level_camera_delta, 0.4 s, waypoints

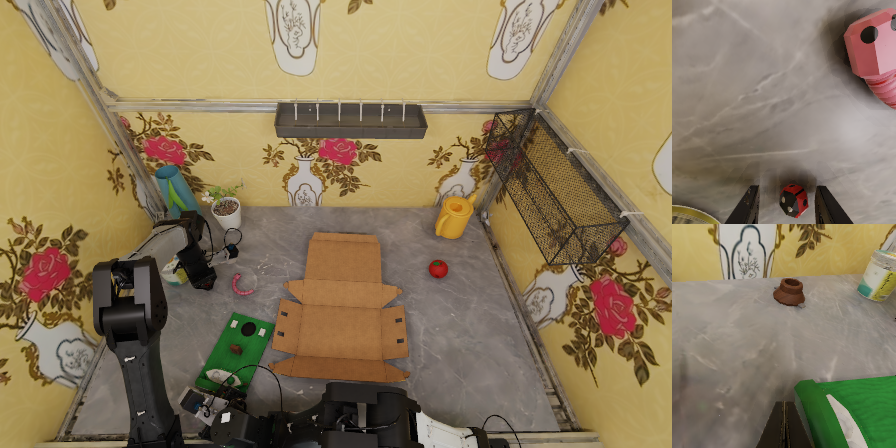R -293 800 186, -82 30 48, 45 -17 87, 0. L -372 826 495, -1 100 2, 59 3 -80, 33. Camera 845, 1 75 66, 100 -1 0

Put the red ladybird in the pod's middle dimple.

R500500500 L500505494498500500476
